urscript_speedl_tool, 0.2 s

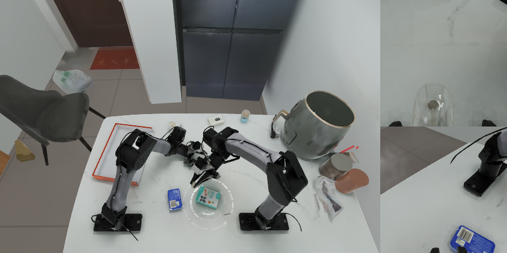R -3 774 270, -69 37 -63, -67 1 74, 16. L 43 964 460, 90 35 -27, -27 -5 -96, 65. Camera 980, -2 82 57, 100 3 0

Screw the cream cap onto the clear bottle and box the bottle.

speedl(in_tool([0.000, 0.000, 0.000, 0.00, 0.00, 0.00]), a=5) # right
rq_move(255) # right
speedl(in_tool([0.000, 0.000, -0.012, -0.01, 0.00, -0.01]), a=5) # left
rq_move(73) # left
